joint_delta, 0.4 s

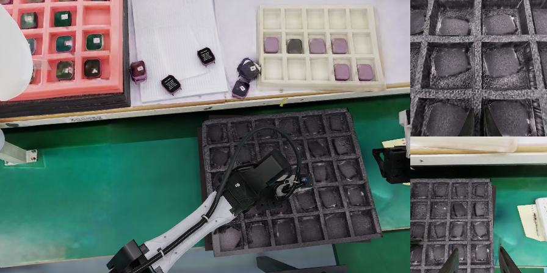R joints -32 83 96 -73 -17 -27, 306 -429 299, 56 1 -83, 1 -100 -1, 44. L joints -58 136 123 -45 20 25, 264 -228 119, -2 -61 -80, -100 -2 4, 10. Camera 175 -21 949, 30 -3 -95, -9 -100 0

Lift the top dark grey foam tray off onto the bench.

R500500500500500500499 L601254177563559594490
